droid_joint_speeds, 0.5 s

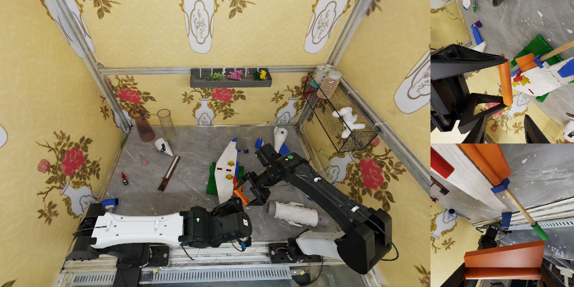R joints 28 75 64 -68 -40 76, 167 -95 200, -15 64 -75, -73 -59 -35, 72. L joints -87 84 69 -37 -41 83, 126 -55 234, 69 -43 -58, -12 72 -68, 40. Camera -109 17 849, 64 -1 -77, -2 -100 0

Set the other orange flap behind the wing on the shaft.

[0.01, 0.00, 0.01, 0.00, 0.01, 0.00, 0.37, 0.00, 0.01, 0.01, -0.01, -0.01, -0.01, 0.56]
